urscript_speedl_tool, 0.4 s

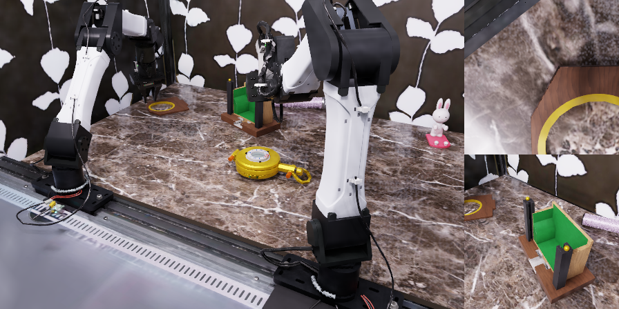R 66 335 966, -19 31 93, 98 -1 20, 30. L -281 487 1289, -7 98 20, 90 -2 44, 28. Camera 527, -1 48 88, 100 1 0

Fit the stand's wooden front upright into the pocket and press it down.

speedl(in_tool([0.000, 0.000, 0.000, 0.00, 0.00, 0.00]), a=5) # right
rq_move(174) # right
speedl(in_tool([-0.004, 0.000, 0.004, -0.01, -0.01, -0.01]), a=5) # left
rq_move(180) # left
